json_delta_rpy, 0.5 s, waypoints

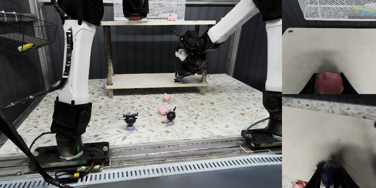R 435 -134 100, 70 12 -70, 17 -99 -1, 35. L 456 84 361, 85 -3 -53, -4 -100 0, 44. Camera -445 175 364, 92 -12 -37, -13 -99 0

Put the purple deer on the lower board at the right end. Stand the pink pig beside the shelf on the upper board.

{"right": {"position": {"x": 7.8, "y": -4.6, "z": 4.7}, "rotation": {"roll": 0.4, "pitch": -2.4, "yaw": -2.0}, "grip": 0.32}, "left": {"position": {"x": -0.3, "y": 7.5, "z": 6.1}, "rotation": {"roll": 0.3, "pitch": -1.8, "yaw": 2.1}, "grip": 0.42}}
